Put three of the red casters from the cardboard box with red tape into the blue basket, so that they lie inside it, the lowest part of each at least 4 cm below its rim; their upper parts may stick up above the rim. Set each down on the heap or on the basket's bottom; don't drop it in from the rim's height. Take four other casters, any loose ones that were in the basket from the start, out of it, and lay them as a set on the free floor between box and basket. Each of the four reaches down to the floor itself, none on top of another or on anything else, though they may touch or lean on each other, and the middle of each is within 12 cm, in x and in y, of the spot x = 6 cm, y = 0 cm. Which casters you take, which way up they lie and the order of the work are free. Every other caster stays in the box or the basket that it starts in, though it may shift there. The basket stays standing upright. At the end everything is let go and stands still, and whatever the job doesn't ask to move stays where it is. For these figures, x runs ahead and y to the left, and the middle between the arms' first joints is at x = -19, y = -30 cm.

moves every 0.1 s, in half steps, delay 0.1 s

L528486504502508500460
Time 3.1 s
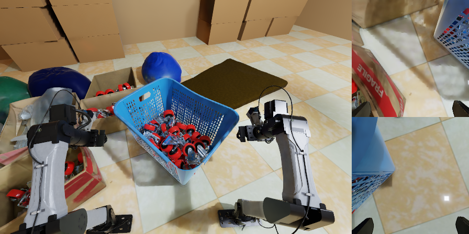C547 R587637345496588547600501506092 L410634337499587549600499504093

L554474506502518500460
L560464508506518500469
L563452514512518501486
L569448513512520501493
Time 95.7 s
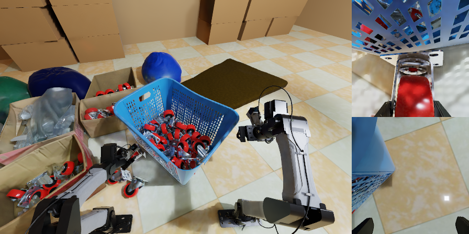C547 R587637345496588547600501506092 L437692349531570564569530434048

hold
hold
L500502500500500500530
L500502500500500500530
L500502498500500500524
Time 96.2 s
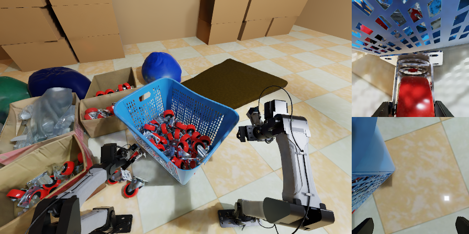C547 R587637345496588547600501506092 L438691349531570565569531434064

L496506498
L496508498
L496510498
L496510498
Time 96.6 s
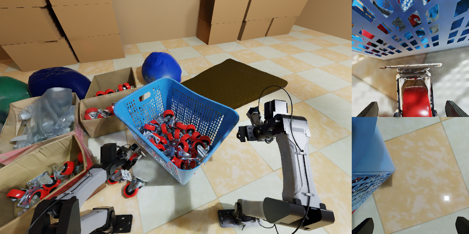C547 R587637345496588547600501506092 L438691349532569565568531434076

L494510498
L485488479
L479466462
L463432449498492502500
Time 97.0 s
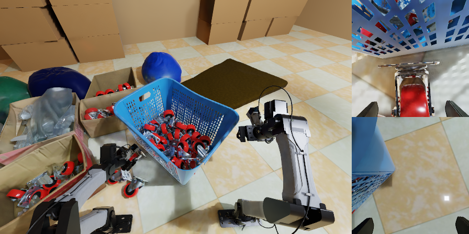C547 R587637345496588547600501506092 L438690347532570564568529433076

L451408448500488502500
L439402460498476498500
L434406469494468496500
L431422479488460493500
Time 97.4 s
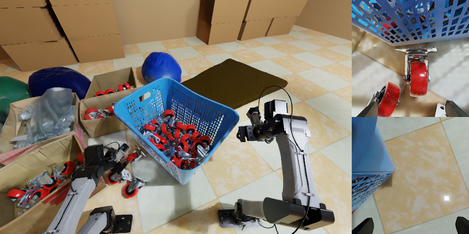C547 R587637345496588547600501506092 L430675338527571565575527440076

L431432483487456491500
L429440483487450491500
L427448483485448491500
L425458481483446491500
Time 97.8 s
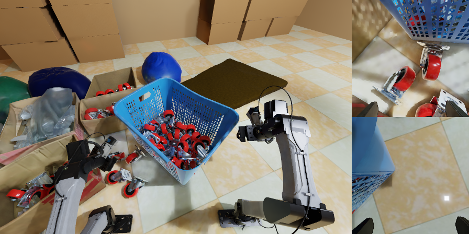C547 R587637345496588547600501506092 L420661334517573567587521456077

L423464481481444491500
L423472479479444490500
L421476476481444491500
L422482472481444491500
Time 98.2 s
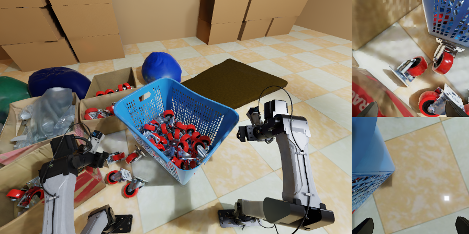C547 R587637345496588547600501506092 L410652331504576564597513478077

L422486468481444491500
L424490467481444489500
L426494463481444489500
L427500459481444489500
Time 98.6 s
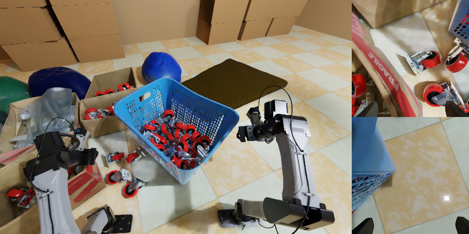C547 R587637345496588547600501506092 L399647327492580559600506504077

L427502457481444489500
L427506455481444489500
L429508453481444489500
L431508451483444491500
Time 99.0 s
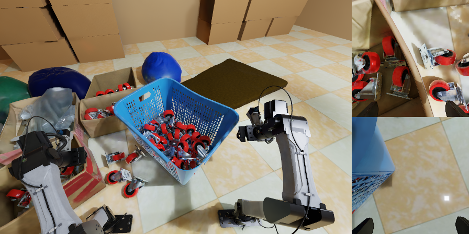C547 R587637345496588547600501506092 L389645321483584551595501530077

L431510449483444491500
L432512447483444489500
L432514445481444487500
L432516443481444487500
